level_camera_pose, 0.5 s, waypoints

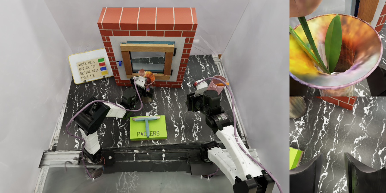R 223 772 440, -28 50 82, 95 0 32, 41. L -11 810 585, 52 0 86, 86 1 -52, 89. Camera 964, -3 85 52, 100 4 0
R556693360472550582595500532041 L497702396552500586586501448089

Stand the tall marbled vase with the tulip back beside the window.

R556693360472550582595500532042 L497702396552500585585501448089
